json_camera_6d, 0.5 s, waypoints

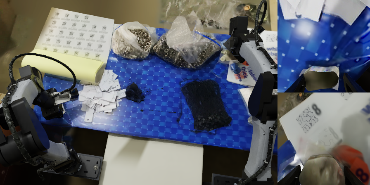R 445 -189 1006, 44 -6 90, 60 76 -24, 73. L -326 65 921, 10 33 94, 36 86 -35, 65. Camera 900, -1 -36 -93
{"right": {"position": [0.445, -0.189, 1.006], "rotation": [0.666, -0.646, -0.373, 0.601, 0.761, -0.244], "gripper": 0.073}, "left": {"position": [-0.326, 0.065, 0.921], "rotation": [0.926, -0.377, 0.030, 0.363, 0.865, -0.347], "gripper": 0.065}}

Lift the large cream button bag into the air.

{"right": {"position": [0.443, -0.187, 1.011], "rotation": [0.659, -0.659, -0.364, 0.615, 0.750, -0.244], "gripper": 0.074}, "left": {"position": [-0.328, 0.061, 0.921], "rotation": [0.927, -0.373, 0.036, 0.363, 0.869, -0.335], "gripper": 0.065}}
